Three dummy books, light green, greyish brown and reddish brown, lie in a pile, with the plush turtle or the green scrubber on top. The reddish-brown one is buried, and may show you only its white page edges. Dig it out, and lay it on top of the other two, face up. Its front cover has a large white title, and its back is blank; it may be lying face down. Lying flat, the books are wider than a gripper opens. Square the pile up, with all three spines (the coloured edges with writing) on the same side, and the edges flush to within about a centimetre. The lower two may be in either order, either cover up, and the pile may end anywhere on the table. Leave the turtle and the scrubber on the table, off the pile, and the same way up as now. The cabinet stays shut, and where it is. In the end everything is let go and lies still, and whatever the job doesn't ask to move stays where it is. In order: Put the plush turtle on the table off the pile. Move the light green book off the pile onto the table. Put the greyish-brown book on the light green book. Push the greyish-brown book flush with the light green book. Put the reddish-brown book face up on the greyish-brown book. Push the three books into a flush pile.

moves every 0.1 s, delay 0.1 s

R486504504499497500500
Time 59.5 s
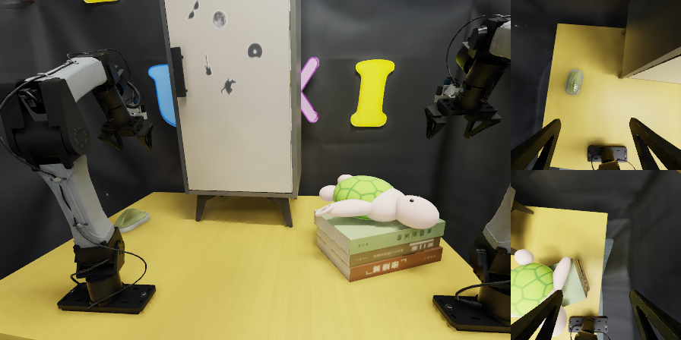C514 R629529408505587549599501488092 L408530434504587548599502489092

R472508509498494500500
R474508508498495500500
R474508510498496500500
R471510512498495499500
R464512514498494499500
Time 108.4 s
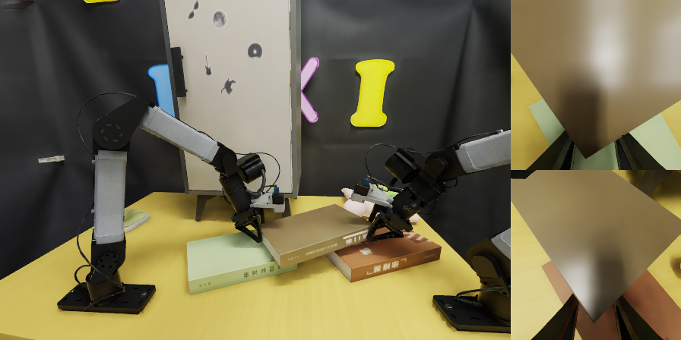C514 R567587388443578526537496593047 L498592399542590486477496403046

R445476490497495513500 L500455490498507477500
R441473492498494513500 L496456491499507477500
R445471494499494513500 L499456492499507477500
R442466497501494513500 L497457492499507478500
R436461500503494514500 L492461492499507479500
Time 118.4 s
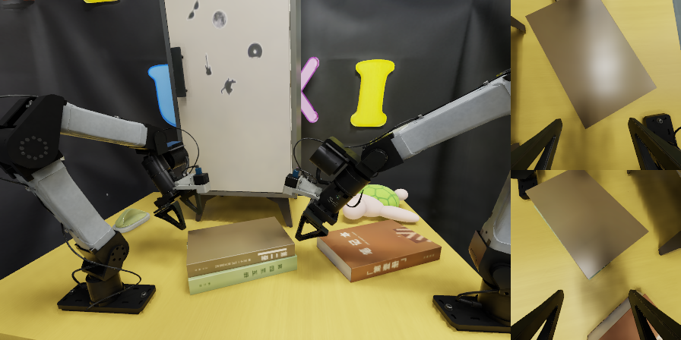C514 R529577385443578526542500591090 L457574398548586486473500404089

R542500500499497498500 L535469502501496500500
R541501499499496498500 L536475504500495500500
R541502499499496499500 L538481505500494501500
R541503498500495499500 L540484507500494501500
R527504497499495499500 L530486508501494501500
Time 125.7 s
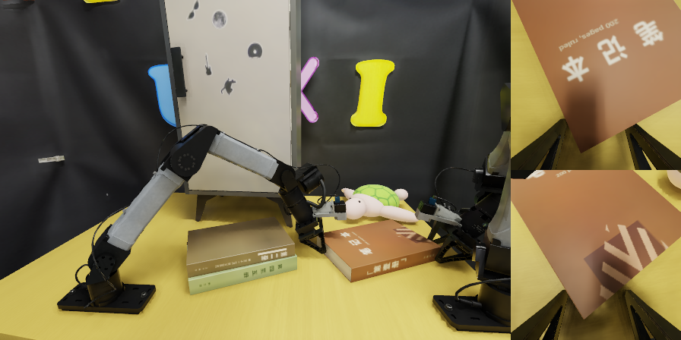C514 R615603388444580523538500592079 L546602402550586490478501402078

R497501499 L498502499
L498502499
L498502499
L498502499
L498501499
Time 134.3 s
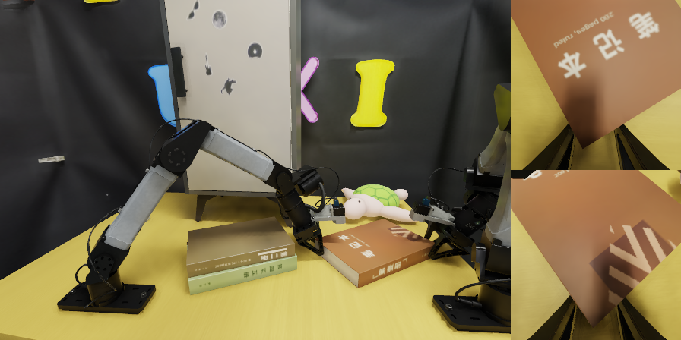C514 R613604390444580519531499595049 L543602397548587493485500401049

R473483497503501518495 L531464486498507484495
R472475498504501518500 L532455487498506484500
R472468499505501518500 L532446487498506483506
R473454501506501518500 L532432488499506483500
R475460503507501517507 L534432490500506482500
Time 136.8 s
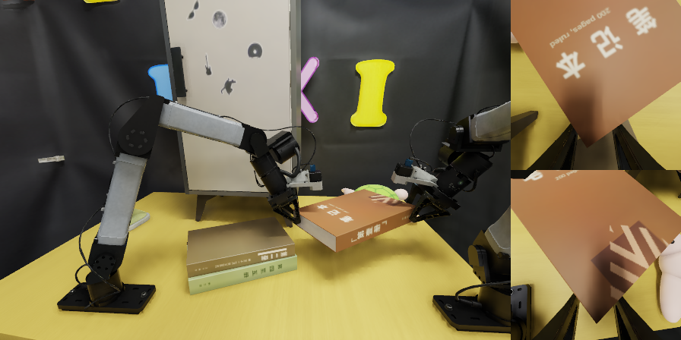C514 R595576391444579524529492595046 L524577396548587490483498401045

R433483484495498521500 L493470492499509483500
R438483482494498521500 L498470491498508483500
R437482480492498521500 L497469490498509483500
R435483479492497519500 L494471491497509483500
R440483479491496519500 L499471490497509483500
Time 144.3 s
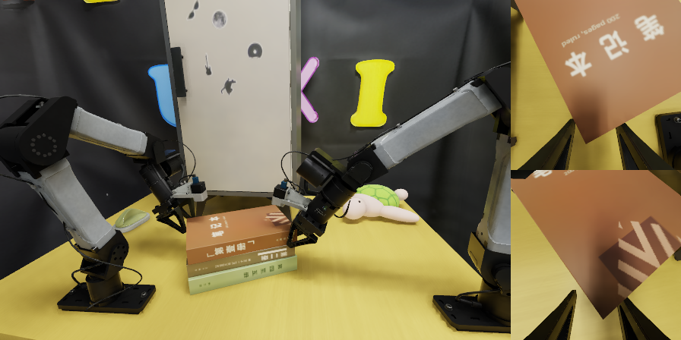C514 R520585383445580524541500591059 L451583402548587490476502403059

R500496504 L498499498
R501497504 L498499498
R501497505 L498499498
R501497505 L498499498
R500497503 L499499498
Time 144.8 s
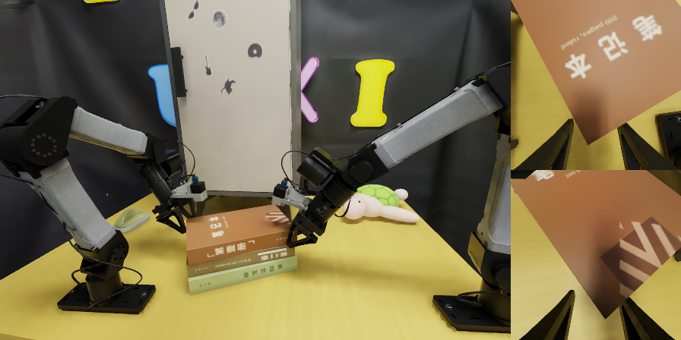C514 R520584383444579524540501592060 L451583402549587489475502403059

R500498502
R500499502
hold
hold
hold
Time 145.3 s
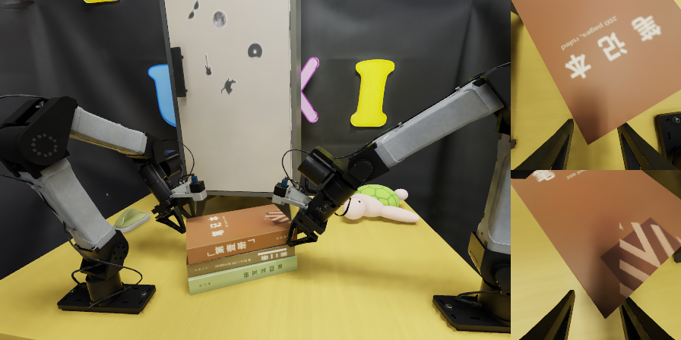C514 R520584384443579524540501592060 L451582402549586489475501403059

hold
R499499503501499500493 L502499498500499499494
R498498506501498501493 L504499497499498499494
R496496507501496501488 L507498496499497498488
R493495506500495502492 L509499496498497497491
R490495498500497502495 L508499495498499497495
R486495489499498502500 L507501495498501497500
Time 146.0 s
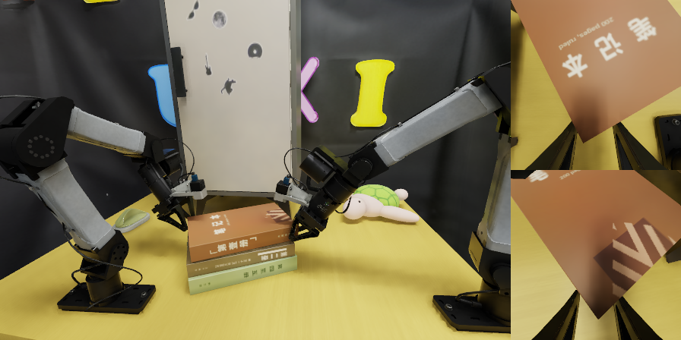C514 R522584387444579525540499592046 L452582402550586490478502403047

R485496484 L505501495498502498500
R485497481499499502500 L504501495498502498500
R486496483 L505501495498502498500
R489498486498499501500 L505501497
R491499488 L504501497499501498500
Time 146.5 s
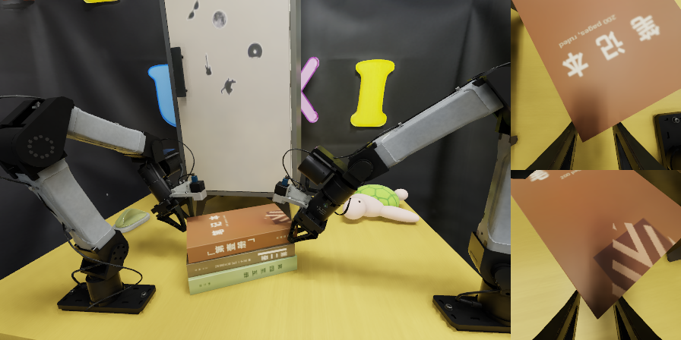C514 R521584385445579527542499591045 L451582402548587490477502403046

R492499489498498501500 L504502497
R492499490 L504502497
R492499490 L504502497
R492499490 L504502497
R492499490 L504502497
R492499490 L504502497
R493499492 L504501498
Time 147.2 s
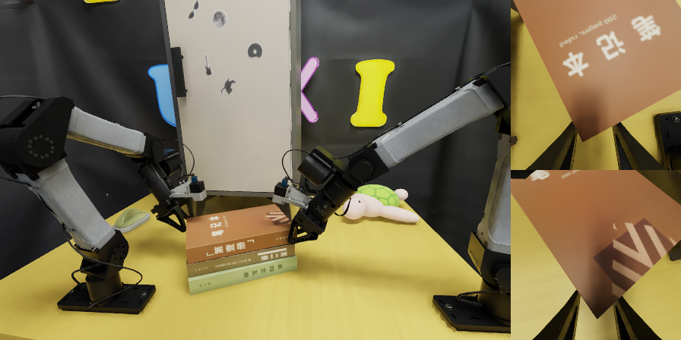C514 R521584384445579526542499591045 L451582402548587490476502403046

R493499494 L504501498
R495499495499498501507 L503501499499500498505
R496499497499498501507 L502500499499500498505
R498499499499498501512 L501501499498500499512
R499499501499498501508 L499501500499500499509
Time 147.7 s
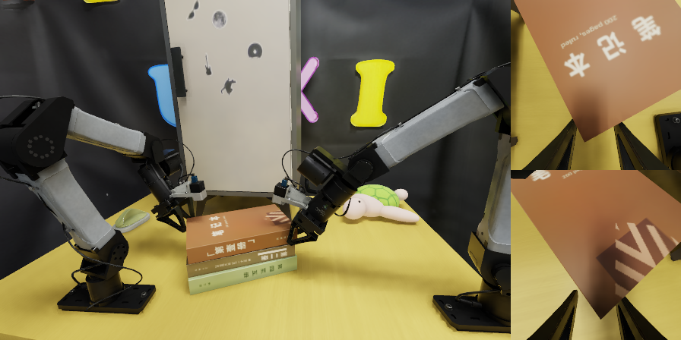C514 R520584384445579525541500591056 L451582402549586490476502403055

L498502500
R500499502 L498502500
R500499502 L497503500
L497503500
L497503500
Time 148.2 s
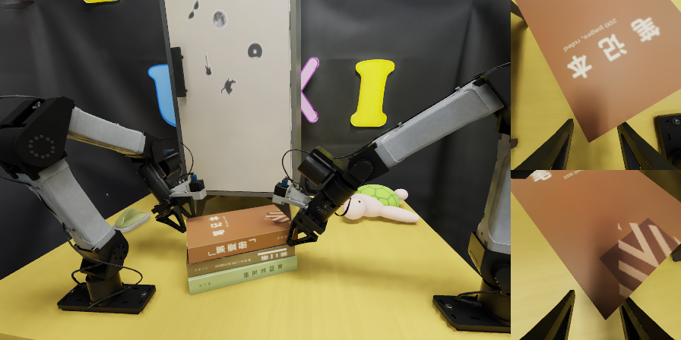C514 R521584384444579524541500591059 L452582402551586490476502403059

L498503499
L498503499
L498503499
L498502500
L498502500
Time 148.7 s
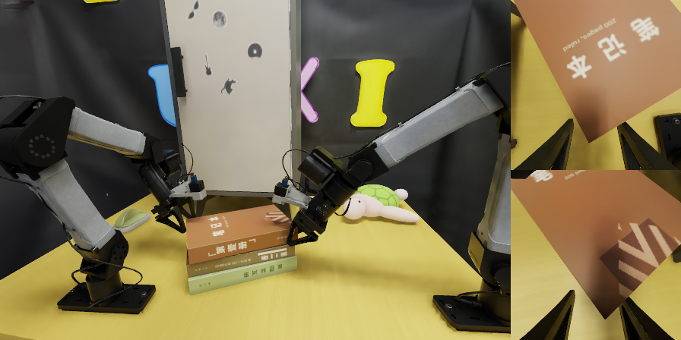C514 R520584384444579524540501592059 L452582402551586489476502403059

L498501500
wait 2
R499499503 L500501499
R499499505501499500500 L502500497500498501500
R498499508501497500510 L503500495500497501509
R498499510500496500510 L505499494500496501509
R498500509500496500507 L505499494500496501508
R498504506499496499500 L505499495500495501500
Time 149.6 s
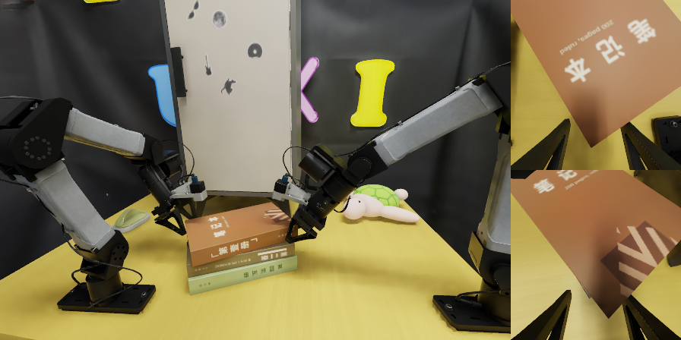C514 R520582388441577524538500592070 L453582400551585489478501402069

R497506502499496498500 L504499496500496500500
R496508499498497498500 L504499497
R493507497498497498494 L506498498500499499493
R491506496498497499494 L508497498500500498493
R489504494498496500490 L509496499500500497490
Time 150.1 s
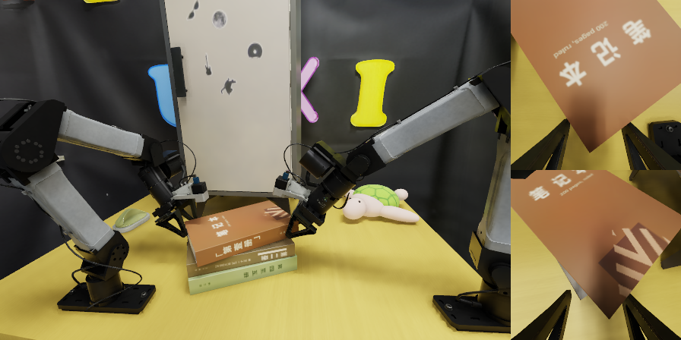C514 R521582390442577525538499592066 L453583398550586489480499402066

R487501492498495501493 L510495499500500496493
R485498490498494502492 L511493501501500494492
R484495488498493504494 L512491501500500493493
R482492487498493504500 L512489501501500493493
R481489486498493505500 L513487501501501492494
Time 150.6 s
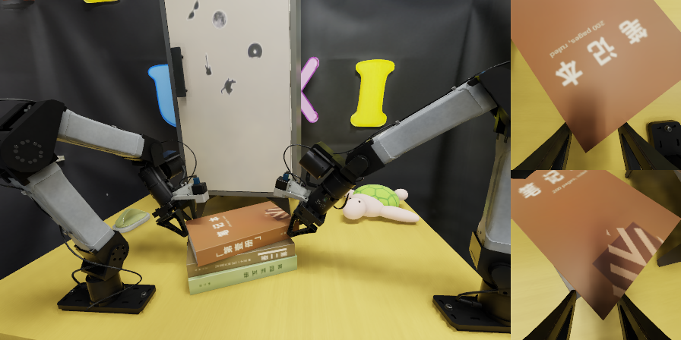C514 R522582391443578527540497592056 L453583398550586489480499402059

R479488484498494506500 L512487502501502492494
R478488481498495506500 L512487503501503492495
R476488479497496506500 L511487503501504492505
R475488477497496506500 L511487503501504492500
R476488477497495506500 L511487503501504492500
R476488478497494506500 L511487504501504492500
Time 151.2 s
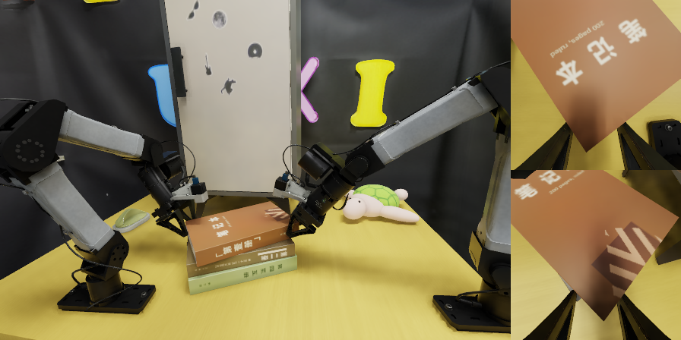C514 R521582390445578530544497590056 L453583398551585488478499403058

R477488479497493506500 L511486504501503493500
R477488480497492506500 L512486504501503493500
R478488480498492506500 L512487504501502493500
R478489481498492506500 L511487504501502494500
R481493481497492504500 L509490505502501495500
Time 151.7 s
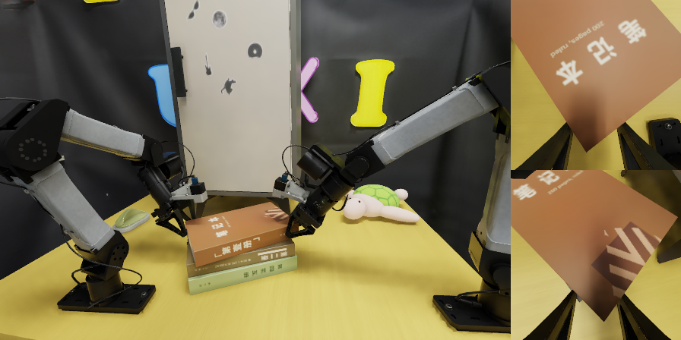C514 R521582390445578530545497589056 L453583398551585487477499403057

R483497481497492503500 L507493505502501497500
R484498481497492503500 L506493505502501497500
R486500481496492502505 L504494506502501498514
R488502481496493502505 L502496507502501499500
R491504482496493501500 L500497508503500500496
R494506484497494500500 L500496508503500501489
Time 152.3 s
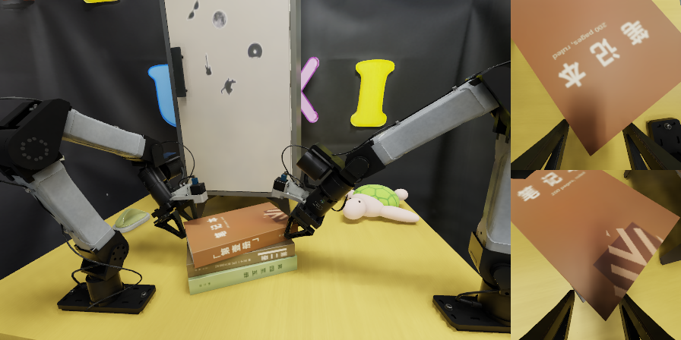C514 R520582389444577529543498590060 L453583397551585485476498403064

R496506484497495499509 L498496510504499501504
R499507483497495499509 L496497512504499501507
R500507485497496499500 L497497511504499501500
R502508488498497498500 L498497510504500502500
R502508488498497498500 L498496510504500502500
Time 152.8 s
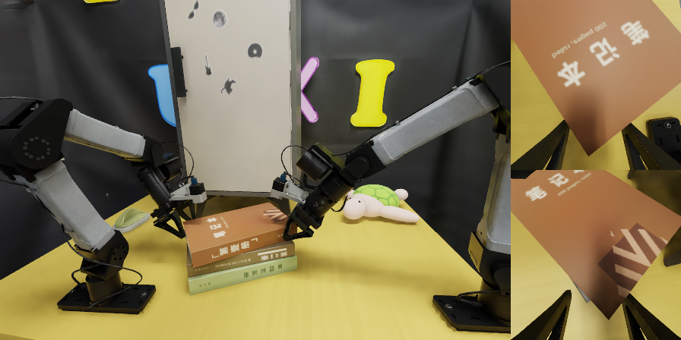C514 R519582388443577527542499591069 L452583398551585486477497403068

R502508488498497498500 L498496510504500502500
R502508488498497498500 L498496510505500502500
R502508488498497498500 L498496510505500502500
R502508489498497498500 L498496510504500502500
R502506492498498498500 L499496508504500501500
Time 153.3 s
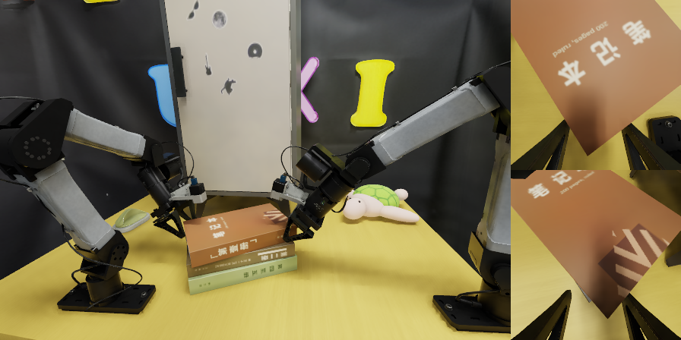C514 R519582386442578525540500592069 L452583399550586487477499403068

R503505496 L500497504
R503505498 L501498501
R503505498 L501498501
R503505498 L501498501
R503505499 L501498501
R503504499 L501498501
R502504499 L501498500
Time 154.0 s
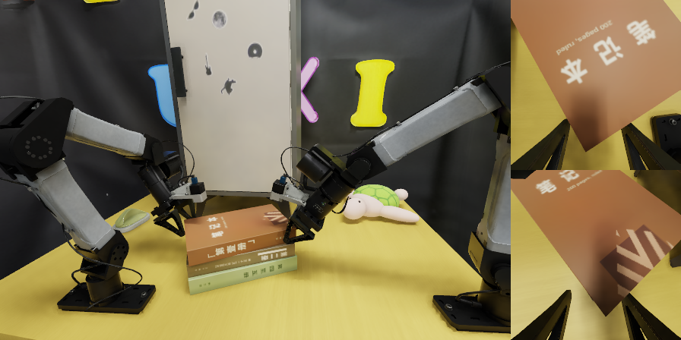C514 R519583385442578524539500592069 L452583400549586489476501403068

R502504500
R502503500
R502503501
R501503501
R501502501
R501502501
R501502501
R501502501
R501502501
R501502501
R501502501
R501502502
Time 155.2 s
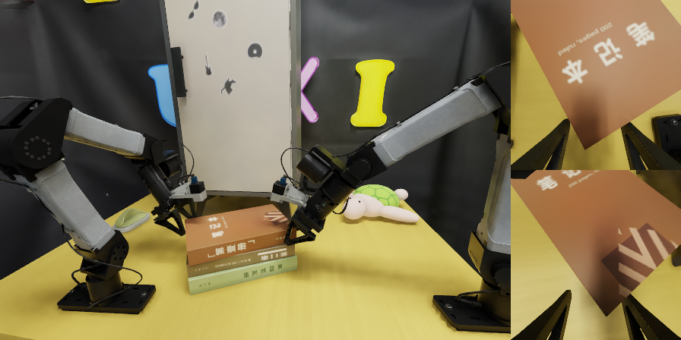C514 R519583384442578523538501592069 L452582400550586489476501403068

R500501502
R500501502
R501500504 L500500500499499501500
R501500506500499500500 L500500499499498501500
R502500508500498500493 L499499500500496500493
R503500510500496500493 L499499500499495500493
R501499509500495500490 L500500499499495500490
R499497509501495501493 L501502498498496500493
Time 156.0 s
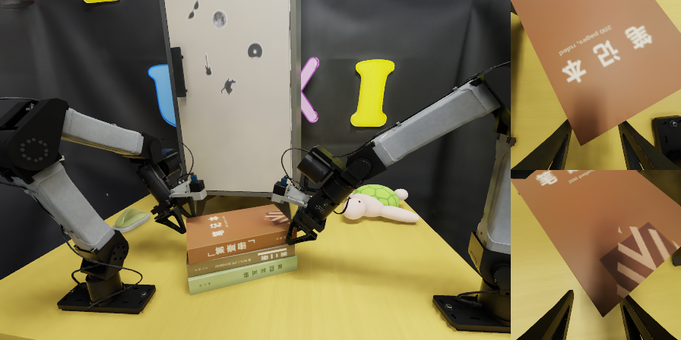C514 R521584385443579522536501593058 L452581401551586491480502402058

R496495508501496502489 L502502498498497499488
R493493506501496503491 L504502497498498499491
R491491505501497504490 L506502496497499497489
R489489504501496505494 L508501494496500496492
R486487502501496506495 L510500493496501495493
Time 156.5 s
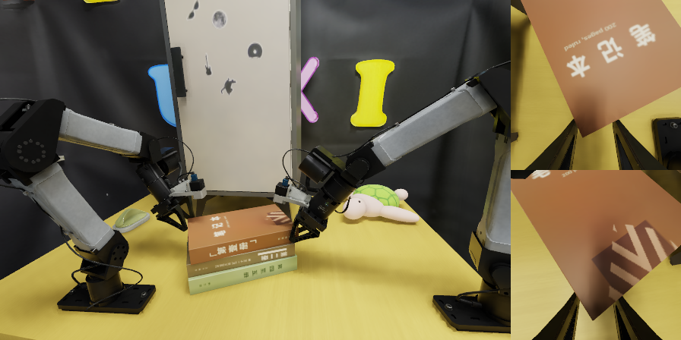C514 R522585387444580522536500593044 L451581401550586493482503402045

R484486500501495507500 L512499492495501493495
R483485497501496507500 L513499492495502493495
R483484494501497508500 L514498492495503492500
R482483491501498508500 L514498493495504492506
R481483487501499508500 L514497493495505492500
R481482484501500508500 L515497494495506492500
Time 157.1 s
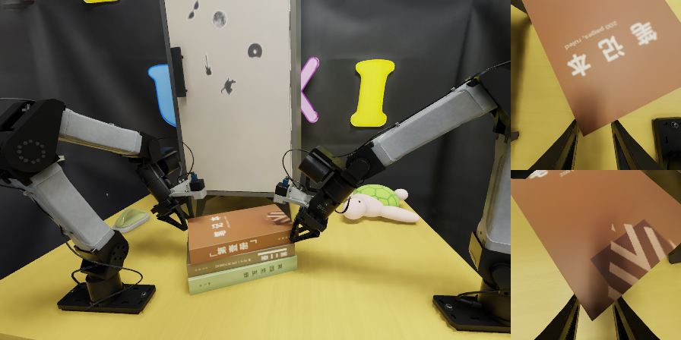C514 R522585387445580524538499592043 L451581402550586493481503402044

R480481481500499509500 L515496494495507492500
R480481482500497509500 L515496494495506491500
R480480484499496510500 L515496493495505491500
R480480486499495510500 L515496493495504491500
R480480487499494510500 L514496493495504491500
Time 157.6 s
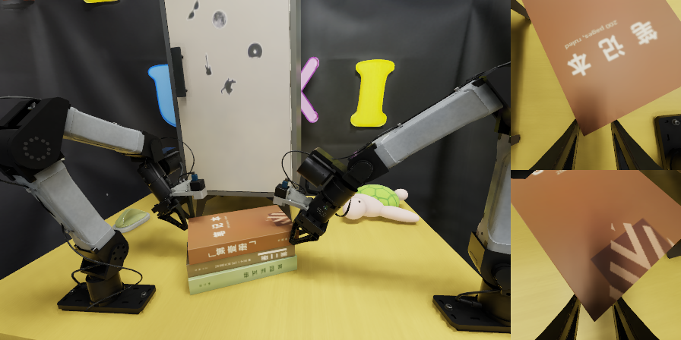C514 R522585385447580528543497590042 L452581402550586492478503403043

R481481489499494509500 L513497493495503492500
R482483490499493509500 L512498493496503493500
R485486492498494508500 L510500494496502494500
R487488493498494507500 L508501495496502496500
R488490494498494506500 L506502495496502497500
R491491495498494506509 L504503497497502498514
R493492496498495505509 L502504498497501498508
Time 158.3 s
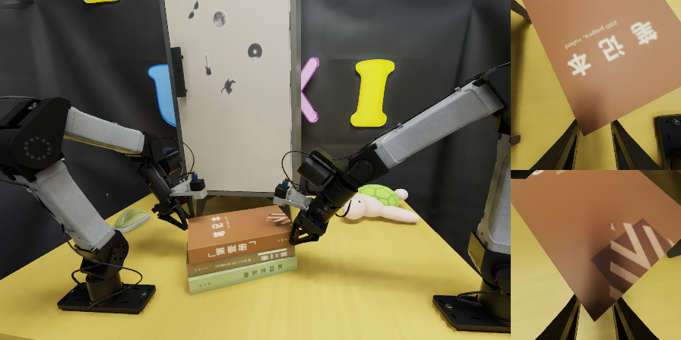C514 R522585384447580527543498590046 L452581402550586491478503403048

R494493498498495505505 L500504498497501499500
R497493501499497504509 L498505499498501500506
R499494502499497503509 L497505500498501501508
R500494503500498503505 L496505500498501502505
R500493504501499503500 L496506500499501503500
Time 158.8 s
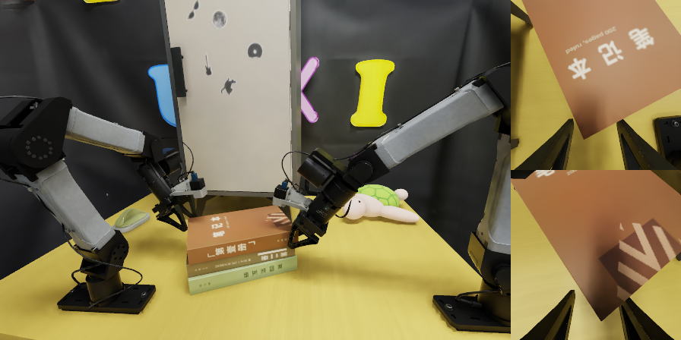C514 R521585383445580523539501592059 L452581402552585490477502403059

R500493504 L496506500
R499492505502500503500 L496506500
R499492506502500503500 L496506499
R499492506502500503500 L496506500
R499492506502500502500 L496506500
R500492505 L496505500
